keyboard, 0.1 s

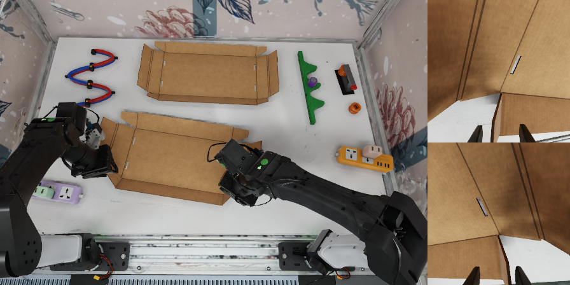R 65 784 180, -25 97 4, 83 24 -50, 33. L -274 782 234, 26 96 -5, 95 -25 19, 33. Camera 847, 2 92 38, 100 -2 0

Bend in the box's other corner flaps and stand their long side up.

R> d1 r3 w14 i1 q2 j1 z10 L> d2 r4 w14 i1 e2 z11
